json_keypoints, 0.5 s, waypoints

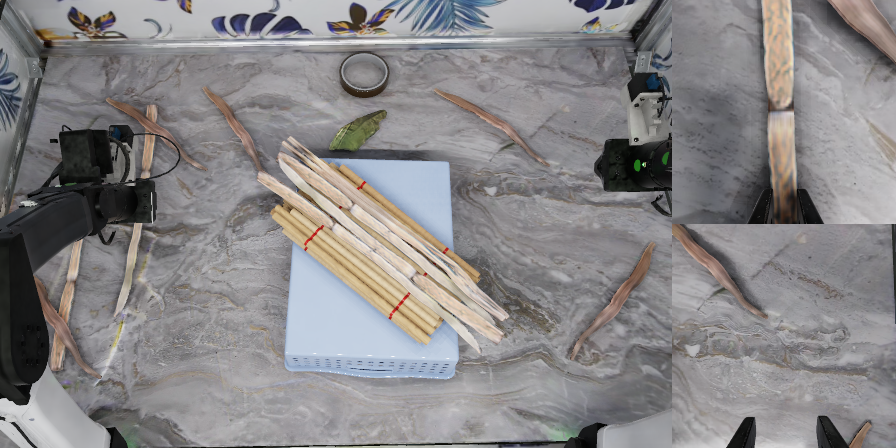R 400 -383 154, 47 0 -88, 0 -100 0, 37. L 432 338 14, 49 -1 -87, -2 -100 0, 15. Camera 11 12 838, 41 0 -91, -1 -100 -1
{"right": {"points": [342.8, -382.7, 259.8, 399.7, -354.5, 154.1, 399.6, -411.2, 154.1]}, "left": {"points": [373.8, 339.1, 118.8, 431.9, 320.3, 14.0, 432.7, 355.4, 14.0]}}

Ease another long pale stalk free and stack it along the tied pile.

{"right": {"points": [342.9, -382.7, 259.8, 399.8, -354.5, 154.1, 399.6, -411.1, 154.1]}, "left": {"points": [360.0, 339.5, 129.2, 413.3, 329.1, 21.8, 413.8, 349.0, 21.9]}}
